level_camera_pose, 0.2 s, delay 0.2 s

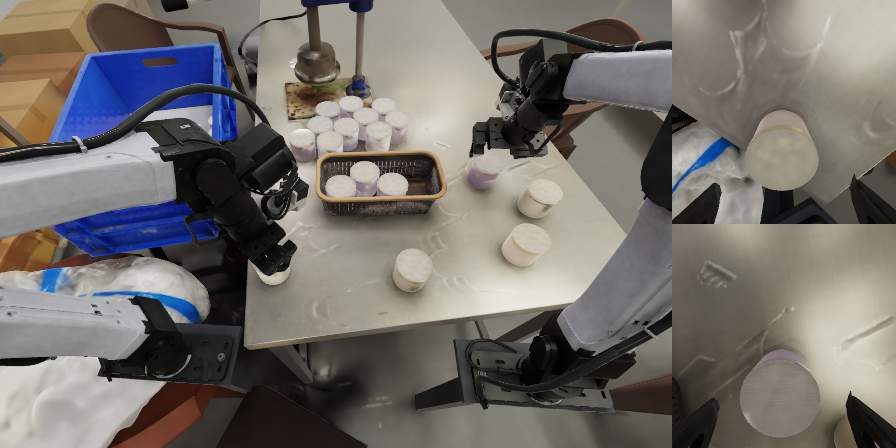R 336 479 496, 3 93 36, 100 0 -7, 91. L -137 464 257, 8 99 9, 73 0 -69, 91. Camera 562, -2 83 55, 100 3 0
R584620374503593536600500493091 L466616314508599509573500431091

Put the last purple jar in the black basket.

R583624373502593535600501493092 L466616314508599509573500431092
